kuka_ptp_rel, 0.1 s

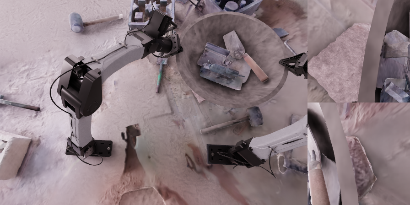R joints -42 115 94 -65 -46 -20, 373 -485 176, 52 50 -69, -16 -74 -65, 13. L joints -35 123 98 -23 22 -47, 428 -68 164, 30 -67 -68, -6 -72 69, 12. Camera 19 12 762, 27 3 -96, 5 -100 -2

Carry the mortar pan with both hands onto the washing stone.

R: PTP_REL {A1 0.09, A2 -0.14, A3 -0.19, A4 0.39, A5 -0.04, A6 0.27}
R: GRIP(0.0)
L: PTP_REL {A1 -0.01, A2 -0.01, A3 -0.06, A4 0.10, A5 -0.06, A6 0.02}
L: GRIP(0.0)
